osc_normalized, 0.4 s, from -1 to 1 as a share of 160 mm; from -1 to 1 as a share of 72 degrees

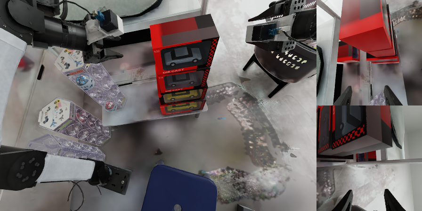R 488 -95 609, 44 71 -55, 62 21 76, 50. L 372 266 618, 52 -48 -70, -85 -31 -42, 50. Camera 95 24 916, 36 22 -90, 26 -96 -13

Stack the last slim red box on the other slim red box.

[0.003, -0.001, -0.001, 0.000, 0.000, 0.000, -0.07, 0.001, -0.001, 0.002, 0.001, 0.002, 0.000, -0.05]
